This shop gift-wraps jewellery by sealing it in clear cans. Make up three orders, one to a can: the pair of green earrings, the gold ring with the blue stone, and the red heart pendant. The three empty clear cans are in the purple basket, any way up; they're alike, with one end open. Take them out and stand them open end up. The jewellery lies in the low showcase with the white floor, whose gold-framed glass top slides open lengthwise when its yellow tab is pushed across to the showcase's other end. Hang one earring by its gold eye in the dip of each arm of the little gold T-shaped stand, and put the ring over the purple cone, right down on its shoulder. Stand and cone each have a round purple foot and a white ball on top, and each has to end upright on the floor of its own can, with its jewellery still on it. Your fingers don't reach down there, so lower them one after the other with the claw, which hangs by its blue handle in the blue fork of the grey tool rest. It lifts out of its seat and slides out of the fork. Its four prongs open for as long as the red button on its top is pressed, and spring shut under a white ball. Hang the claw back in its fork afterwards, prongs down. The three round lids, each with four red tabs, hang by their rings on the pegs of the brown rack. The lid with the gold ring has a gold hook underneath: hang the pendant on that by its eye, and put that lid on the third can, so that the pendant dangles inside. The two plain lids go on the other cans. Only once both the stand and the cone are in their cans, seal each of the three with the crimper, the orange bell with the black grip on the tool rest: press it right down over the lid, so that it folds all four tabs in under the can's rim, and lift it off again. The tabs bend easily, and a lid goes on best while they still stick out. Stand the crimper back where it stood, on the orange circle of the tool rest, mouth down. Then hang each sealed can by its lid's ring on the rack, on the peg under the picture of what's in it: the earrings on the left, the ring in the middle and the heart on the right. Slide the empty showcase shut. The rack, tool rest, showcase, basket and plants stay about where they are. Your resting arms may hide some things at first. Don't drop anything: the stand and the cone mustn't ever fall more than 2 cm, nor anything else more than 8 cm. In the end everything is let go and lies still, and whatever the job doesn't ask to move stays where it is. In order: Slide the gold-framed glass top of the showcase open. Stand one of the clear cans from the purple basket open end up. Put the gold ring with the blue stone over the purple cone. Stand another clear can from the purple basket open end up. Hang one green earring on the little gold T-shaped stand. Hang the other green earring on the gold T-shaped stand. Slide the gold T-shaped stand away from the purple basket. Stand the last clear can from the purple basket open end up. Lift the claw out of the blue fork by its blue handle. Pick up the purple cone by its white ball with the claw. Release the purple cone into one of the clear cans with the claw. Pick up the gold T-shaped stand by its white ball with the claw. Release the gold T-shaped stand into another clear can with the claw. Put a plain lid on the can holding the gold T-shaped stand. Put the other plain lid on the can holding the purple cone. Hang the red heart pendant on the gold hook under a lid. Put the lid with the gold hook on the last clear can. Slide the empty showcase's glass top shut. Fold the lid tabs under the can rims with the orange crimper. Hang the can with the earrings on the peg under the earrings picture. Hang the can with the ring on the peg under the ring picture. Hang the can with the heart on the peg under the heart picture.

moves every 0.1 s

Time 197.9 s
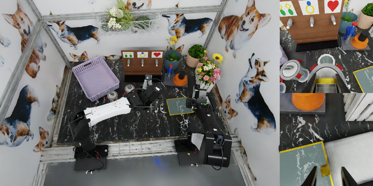C558 R581730374509580559599497488039 L506688378515550585599498484030

R500519501 L507499536502502500490
R503515504 L509500537502503500490
R508505507503500499500 L511505533501503500490
R511500508503500499500 L512507530501503499490
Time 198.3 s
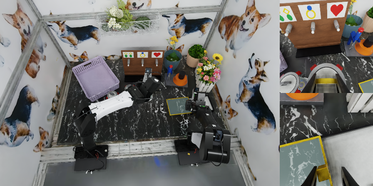C558 R582736373509581557599497487039 L506689388513550586599500485030

R519496508503499499500 L511509521501504499490
R524495508503498498500 L508509515501504499490
R533494508502497498500 L507506509501503498490
R537493509502496498500 L506505506501502498490
